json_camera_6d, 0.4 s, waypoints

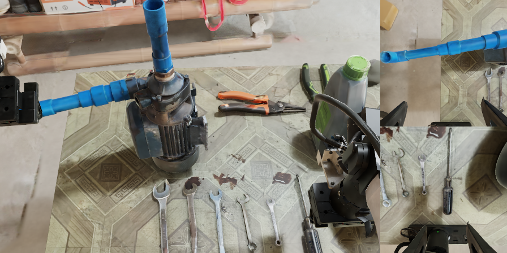R 243 158 676, -2 47 88, 100 -5 4, 49. L -293 -18 617, -1 21 98, 100 -8 3, 92. Camera 774, 0 -61 -79
{"right": {"position": [0.243, 0.158, 0.676], "rotation": [-0.065, -0.882, 0.468, 0.998, -0.050, 0.045], "gripper": 0.049}, "left": {"position": [-0.293, -0.018, 0.617], "rotation": [-0.081, -0.976, 0.204, 0.997, -0.078, 0.026], "gripper": 0.092}}

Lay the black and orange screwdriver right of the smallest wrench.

{"done": true}
